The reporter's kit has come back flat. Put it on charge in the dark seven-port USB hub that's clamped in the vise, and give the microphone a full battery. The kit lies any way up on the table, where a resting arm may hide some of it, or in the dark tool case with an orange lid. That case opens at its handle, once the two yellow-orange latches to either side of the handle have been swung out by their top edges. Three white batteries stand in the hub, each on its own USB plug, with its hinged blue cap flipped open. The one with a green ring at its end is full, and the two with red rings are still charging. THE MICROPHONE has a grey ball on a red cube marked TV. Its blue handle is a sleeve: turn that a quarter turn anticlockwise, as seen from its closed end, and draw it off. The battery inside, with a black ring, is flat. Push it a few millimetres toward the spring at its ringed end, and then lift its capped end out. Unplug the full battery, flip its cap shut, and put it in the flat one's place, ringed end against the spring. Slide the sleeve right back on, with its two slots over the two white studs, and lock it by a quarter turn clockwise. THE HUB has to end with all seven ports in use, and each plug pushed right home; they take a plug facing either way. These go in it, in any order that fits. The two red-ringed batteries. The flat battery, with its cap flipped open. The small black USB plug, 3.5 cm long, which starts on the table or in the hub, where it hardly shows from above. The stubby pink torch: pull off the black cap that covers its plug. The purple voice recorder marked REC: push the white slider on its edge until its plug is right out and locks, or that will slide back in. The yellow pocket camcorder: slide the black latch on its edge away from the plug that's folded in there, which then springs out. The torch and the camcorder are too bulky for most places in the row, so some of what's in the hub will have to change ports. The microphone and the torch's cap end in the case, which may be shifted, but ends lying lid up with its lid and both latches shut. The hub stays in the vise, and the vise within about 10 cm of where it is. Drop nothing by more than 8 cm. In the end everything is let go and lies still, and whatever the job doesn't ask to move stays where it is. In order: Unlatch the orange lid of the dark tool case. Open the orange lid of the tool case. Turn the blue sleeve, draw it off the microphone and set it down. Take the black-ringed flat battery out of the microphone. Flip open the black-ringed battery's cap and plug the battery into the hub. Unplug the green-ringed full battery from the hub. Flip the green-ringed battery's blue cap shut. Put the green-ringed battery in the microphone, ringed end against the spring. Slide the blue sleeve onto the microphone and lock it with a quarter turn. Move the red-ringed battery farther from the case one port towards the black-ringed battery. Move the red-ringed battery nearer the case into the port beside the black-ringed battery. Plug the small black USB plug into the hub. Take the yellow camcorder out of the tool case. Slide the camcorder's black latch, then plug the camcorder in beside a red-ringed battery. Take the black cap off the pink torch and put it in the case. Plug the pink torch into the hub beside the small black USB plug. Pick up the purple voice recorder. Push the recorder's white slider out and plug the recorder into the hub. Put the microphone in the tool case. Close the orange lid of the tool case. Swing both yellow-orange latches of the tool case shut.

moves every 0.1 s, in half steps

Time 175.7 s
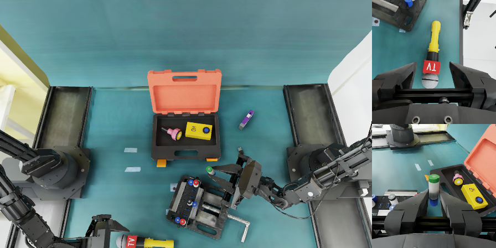C565 R516676292417532545544489589015 L453698244563578503506498400061

L474534507509512504500
L477532508509510504500
L479530509507508503500
L483528510507508503500
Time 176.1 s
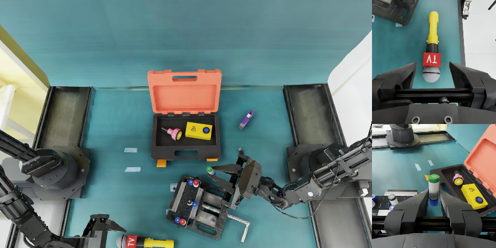C565 R516676292417532545544489589015 L449702244562579500500500400061

L485528509507506503500
L485526509507506503500
L485526509507506503500
L488524508507506503500
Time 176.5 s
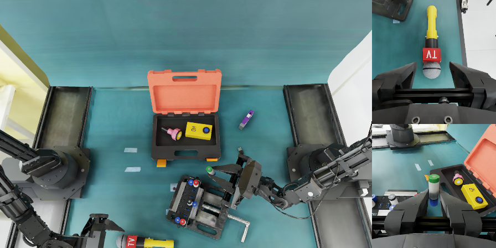C565 R516676292417532545544489589015 L447704244561579498496501400061

L490522509507502503500
L494518509506500502500
L496518509506500502500
L498516510506500502500
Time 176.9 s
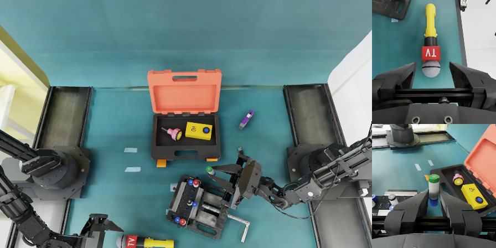C565 R516676292417532545544489589015 L447704244561579498495501400061

L497516512507500503500
L497516512507500503500
L499512508
L500508506
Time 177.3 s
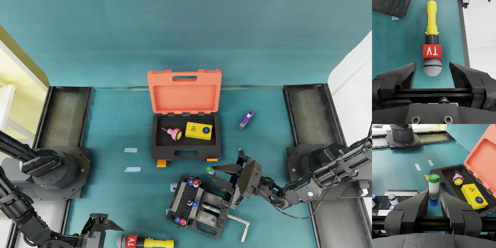C565 R516676292417532545544489589015 L446706244560580499495503400061

L500504504
hold
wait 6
L508510497
L516522498501500498500
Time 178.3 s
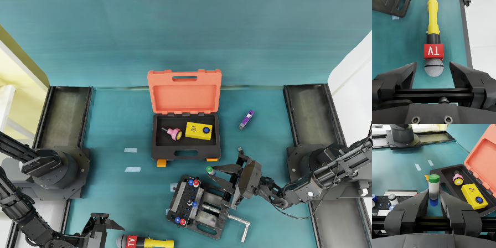C565 R516676292417532545544489589015 L447707245560580500494505400061

L523528496
L526526495497498497500
L518516492
L516510492
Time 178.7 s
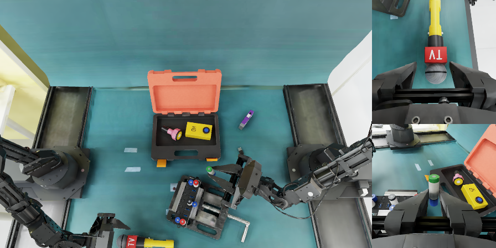C565 R516676292417532545544489589015 L450712246561579501495505400061

L517510490
L519510490
L517508490
L517506490
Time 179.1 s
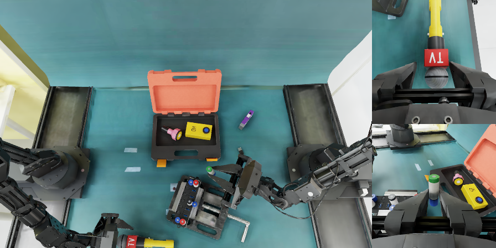C565 R516676292417532545544489589015 L452715246561579501495505400061

L517506490
L518506488
L513502490
L509496489
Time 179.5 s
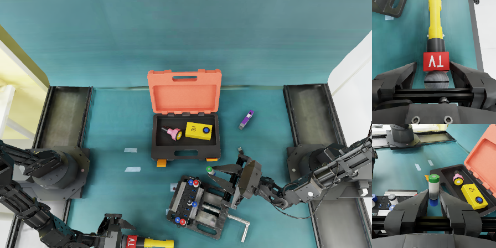C565 R516676292417532545544489589015 L454717246561579501495505400061

L506494490
L506492491
L506494491
L506494491
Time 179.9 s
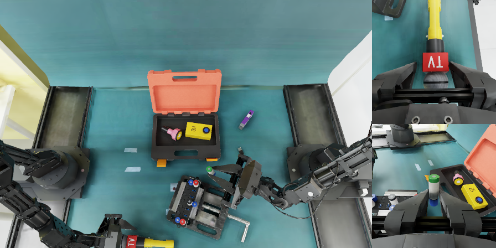C565 R516676292417532545544489589015 L454717245561579501495505400061

L505494493
L504496495
L503496497
L501498498
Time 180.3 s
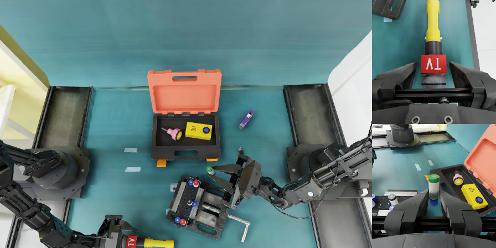C565 R516676292417532545544489589015 L455717244561579500495504400061

hold
hold
L500500500500500500460
L500500500500500500460
L500500500500500500460
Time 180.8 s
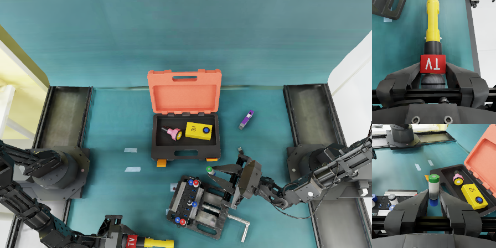C565 R516676292417532545544489589015 L455717244561579500496504400040

L500500500500500500460
L500500500500500500460
L500498500500500500460
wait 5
L500470500
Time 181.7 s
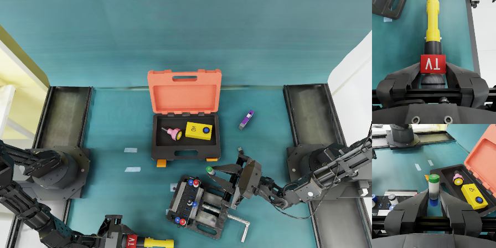C565 R516676292417532545544489589015 L454716245561579500496504400040

L500438500
L501442496
L488446487496506500490
L473448476495514502490
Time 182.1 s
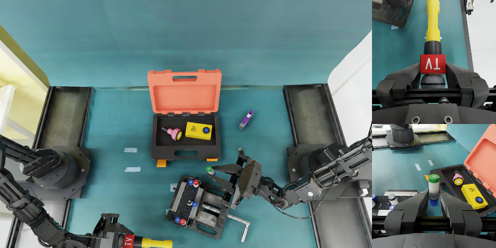C565 R516676292417532545544489589015 L453707244561580499493504400040

L451454461488526504490
L433468452484534507490
L443488464491528507490
L444492473489528506490
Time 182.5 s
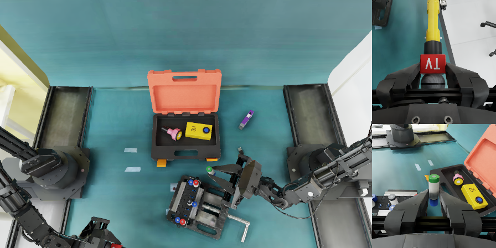C565 R516676292417532545544489589015 L445700237557580483478496403040

L439492475485534509490
L439488480477538508490
L450488486473536508490
L482480501466526504490
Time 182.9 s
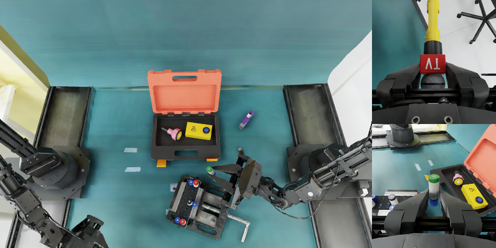C565 R516676292417532545544489589015 L436697234548578461458482411040

L513474512460516497490
L538468524461504491490
L553464530466498484490
L542474524476496486490
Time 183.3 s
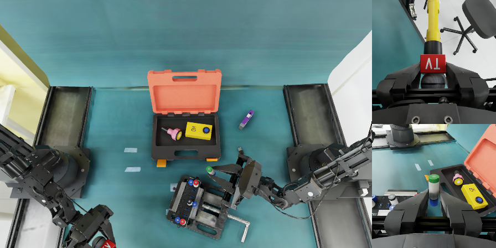C565 R516676292417532545544489589015 L443690238552565444452467418040

L544474524478490485490
L549470528479488483490
L552470532481488482490
L554470537484486481490
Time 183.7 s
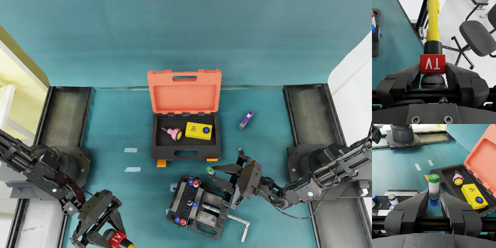C565 R516676292417532545544489589015 L452684243563552442454464419040

L553470541487486478490
L551470540487484480490
L551472544489484478490
L552470547492484477490
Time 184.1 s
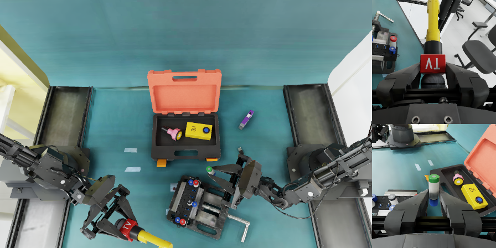C565 R516676292417532545544489589015 L462677251575538445457465417040

L549474545494484478490
L549474550494482478490
L548470552495482476490
L546470551496482477490
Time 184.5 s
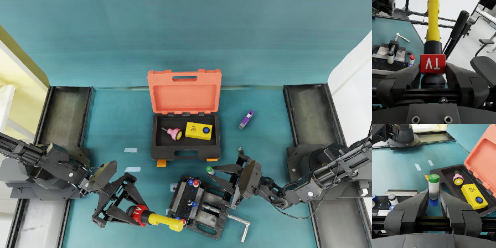C565 R516676292417532545544489589015 L470671261585525453461469413040

L547468554496480477490
L547464554497480475490
L546462551499482476490
R501472487497490503490 L546462553502482475490
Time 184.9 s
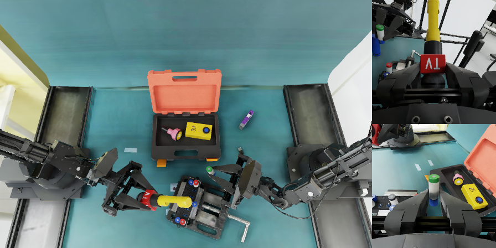C565 R516675292416532544543489590015 L477666271592514463468474409040

R500444478494482509490 L547460555502480473490
R500428474493478512490 L544462552502480475490
R506424474494476515490 L542464551503480475490
R510422474494476515490 L543462550504482474490
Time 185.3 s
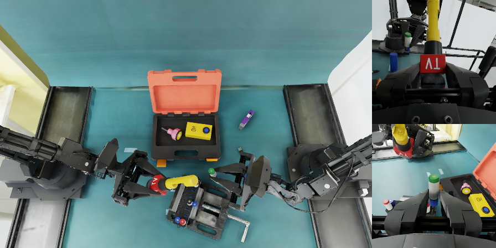C565 R516664287409528531532496595015 L484659280597501475475481405040

R511426478497478514490 L541464547504482474490
R510426485498480514490 L543464543506482474490
R510424491498482514490 L543464537508482475490
R507428492498484514490 L540466534508484475490
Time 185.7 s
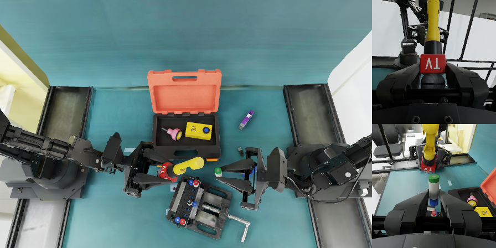C565 R519651285404520520520500598015 L491654287598488485483488402040

R504450495499490508490 L528476522503490482490
R498456499501494509490 L527482513502492484490
R492454503501496509490 L526484504504494484490
R491452507498498510490 L526482500506494485490
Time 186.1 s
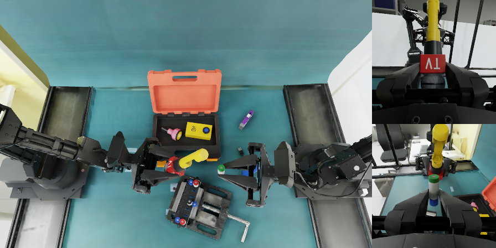C565 R519645285403516516517501599015 L495651290597480489488492401040

R489456506499498508490 L521486496503496488490
R491462505499498508490 L517486494503498488490
R492466503500500506490 L516488492502498490490
R493468501500500506490 L514490493504498491490
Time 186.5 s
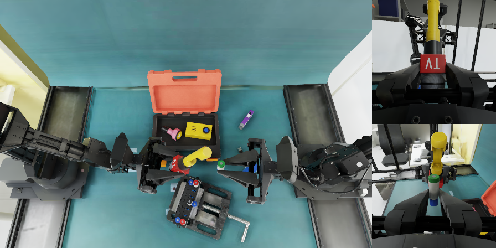C565 R519640286402513516516502599014 L498649291597475491490495401040

R493470501500498506490 L514492493503498493490
R492470503500498506490 L513490494501498492490
R492472503 L511492494501500492490
R493476501 L506492491500502494490
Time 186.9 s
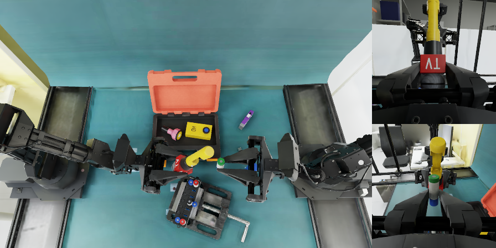C565 R518638287402511515515502599014 L500648291596473492491496400040

R496484499 L503496493
R496486500 L503496493
R496486500 L502496494
R496488500 L502494494
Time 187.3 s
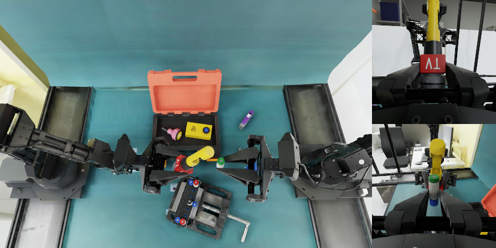C565 R518637287402511515515502599014 L500648291596472492491496400040

R498490499 L500498494
R498492499 L500500496
R498496499
hold
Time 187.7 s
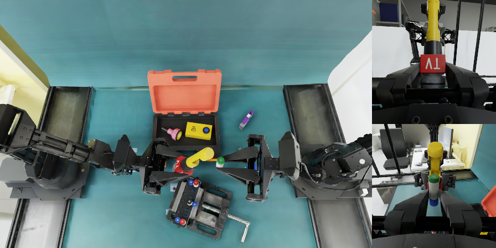C565 R518636287402510515515502599014 L500647290595471492490496401040

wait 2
R491494501498502499490
R479488504
R472486506494504498490
R469486507494504498490
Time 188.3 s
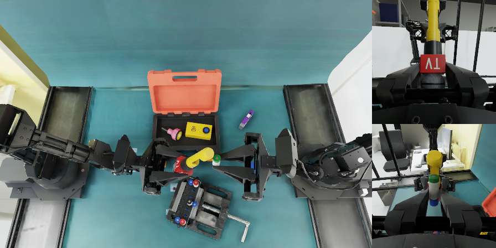C565 R514633287402510516516504599014 L500647290595471492490496401040

R479492504
R490500503
R496504500
R498506499
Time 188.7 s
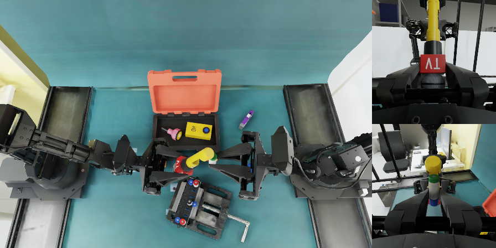C565 R513632288402511516517505598014 L500647290595471492490496401040

R498506499
R498504499
hold
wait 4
R490496503
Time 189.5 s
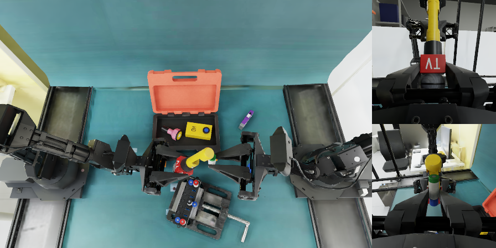C565 R512632288402511517517505598014 L500647290595471492490496401040

R484492502503500499490
R481490503
R481490503
R488484502500500506490 L500506500501498503490
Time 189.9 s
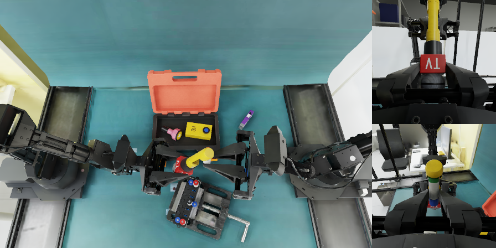C565 R509631288402512517517504598014 L500647290595471492490496401040

R495474502501502513490 L500512500
R499466504504502523490 L501520498501500507490
R501462503505502530490 L503528499501500509490
R499470504508502538490 L501530498501502509490
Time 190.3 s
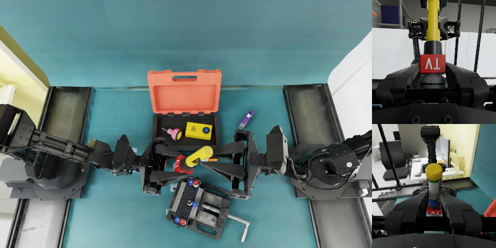C565 R508629288402500518518507598014 L500646290595470492491496400040

R497470503511502548490 L501534498502500512490
R497470503514502551490 L500532500502500512490
R499470502515502549490 L500532500500500511490
R500478500512500539490 L500530500501500509490
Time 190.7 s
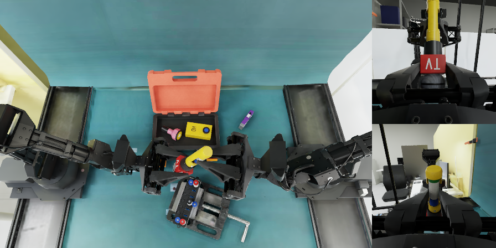C565 R506628289405475519517506598014 L500646290595470492491497400040

R502482501509500532490 L500526500501500507490
R504490500505500519490 L501522498501500507490
R504498501504500512490 L500518500500500506490
R504502501501500507490 L502516501
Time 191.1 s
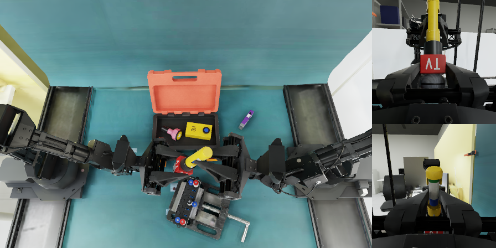C565 R505627289408465518517505598014 L500646290595470492491497401040

R504508501 L500512500500500504490
R504512501500500500490 L500508500501500503490
R506508502 L500508500
R507504503 L501510503
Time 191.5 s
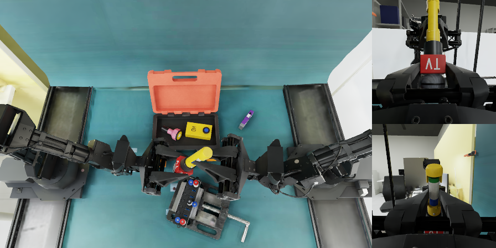C565 R504628289408465518517505598014 L500646290595470492491497401040

R507504503 L501508503
R506506502 L501510503
R506504502 L501510503
R507504503 L500506500
R506504502 L500506500
R504500501
R504500501
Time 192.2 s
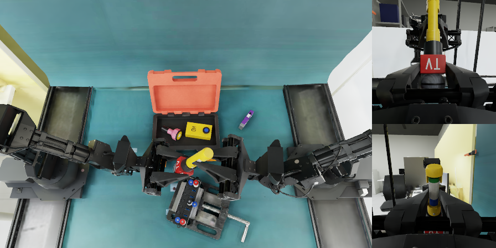C565 R505629289408465517517505598015 L501647290595471492491497400040

R503498503
R503496503
R501496503
R502496501
R502496501
hold
hold
R502496501
R502496501
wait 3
R500500500500500500540
R500498500500500500540
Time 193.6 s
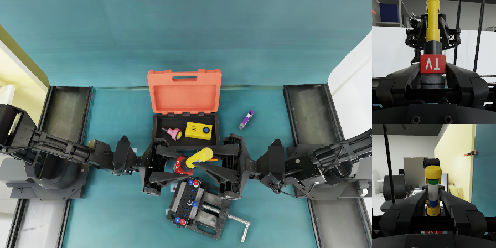C565 R505629289408465518517505598032 L500648290595471492491497400040

R498498499500500500533
R496506499501498498513
R496508499
R496506499
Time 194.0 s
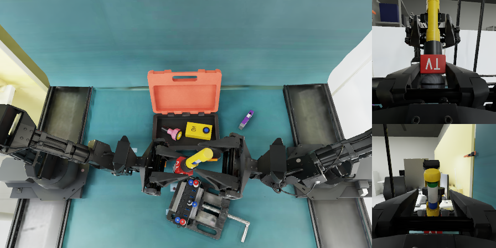C565 R505628289408464517517505598055 L500648290595471492491497400040

R496508499
R496506499 L501496503
R526518495
R554526489
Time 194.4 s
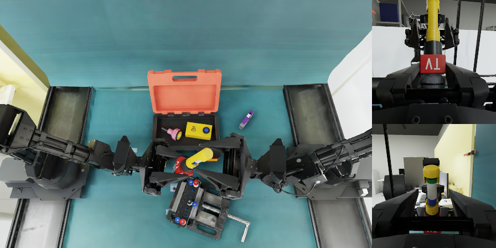C565 R507630290408465518517505598055 L500648290596472492491497400040

R552518489 L500496500
R539522468500490494500
R530538458502484484500
R517550448504476474500
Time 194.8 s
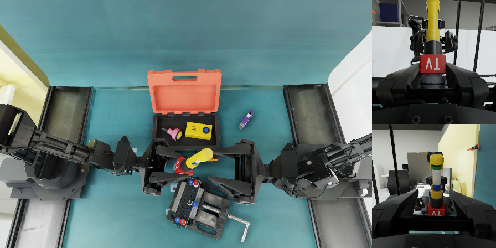C565 R513636285405471512512504599055 L500648290596472492491497400040

R502554447505474467500
R493558454506474464500 L501496503
R492560456507474462500
R493558465507478462500
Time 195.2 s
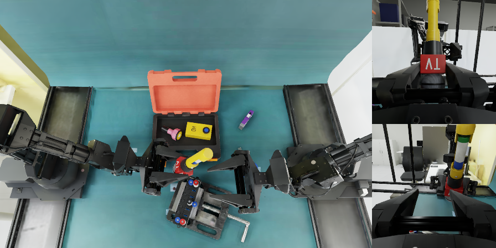C565 R513647277400494496496498600055 L500648290595471492491497400040

R493554474507480462500
R496548479506482464500
R500546483507484462500
R505544487507486462500
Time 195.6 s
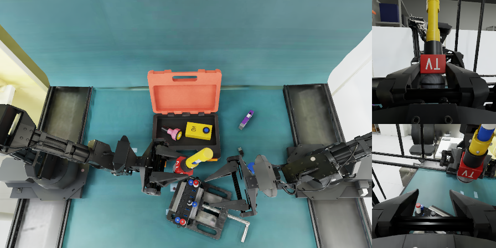C565 R513658274403520486485496599055 L500648290595471492491497400040

R508544490507486462500
R513542494507488462500
R514542502509490463500
R519538506509490463500
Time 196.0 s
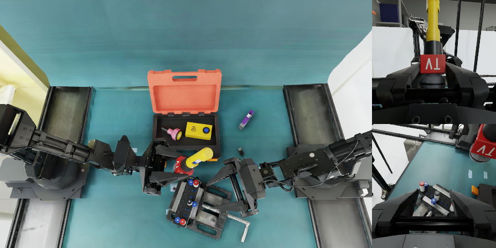C565 R516667274413545481477496597055 L500648290595471492491497400040

R524538510509490463500
R530536516509492461500
R533534520508496460500
R535530525509498461500
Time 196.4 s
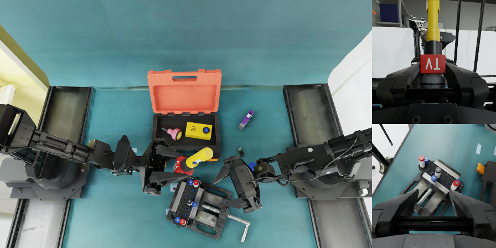C565 R522676277429568482471496596055 L500647290595471492491497400040

R539528526509496461500
R543526532509498461500
R546524536509500461500
R550520537512502460500
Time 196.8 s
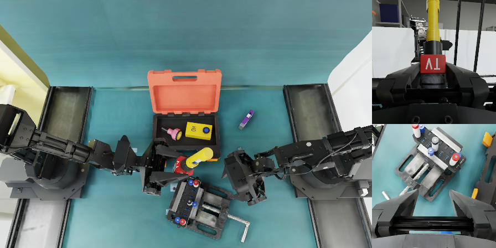C565 R530682283448585487470497595055 L500647290595471492491497400040

R553518539512502460500
R557514540510504459500
R558512543510506459500
R557512540509506461500
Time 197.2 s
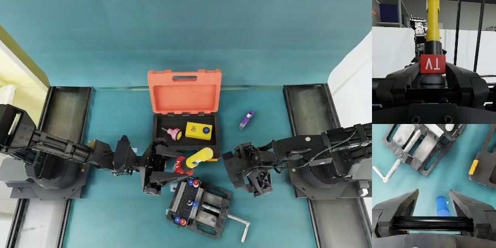C565 R540685291472596495472497596055 L500647290595471492491497400040

R549508535510504465500
R539506526508506471500
R530506521505504478500
R526508517503504482500
